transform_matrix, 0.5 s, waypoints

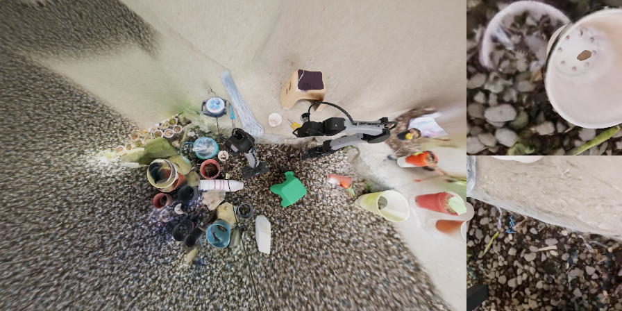R 150 -45 463, 40 17 -90, -6 -98 -21, 53. L 210 360 143, 16 -14 -98, 39 -90 19, 53. Camera -78 473 1327, 22 -6 -97, -28 -96 0
right matrix: 0.916 -0.059 0.398 0.150 -0.136 -0.976 0.167 -0.045 0.378 -0.207 -0.902 0.463; gripper: 0.053
left matrix: 0.906 0.393 0.158 0.210 0.415 -0.900 -0.136 0.360 0.088 0.188 -0.978 0.143; gripper: 0.053

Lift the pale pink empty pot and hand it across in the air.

right matrix: 0.903 -0.077 0.423 0.152 -0.149 -0.979 0.141 -0.048 0.403 -0.190 -0.895 0.463; gripper: 0.052
left matrix: 0.921 0.326 0.212 0.233 0.359 -0.923 -0.139 0.362 0.150 0.204 -0.967 0.125; gripper: 0.052
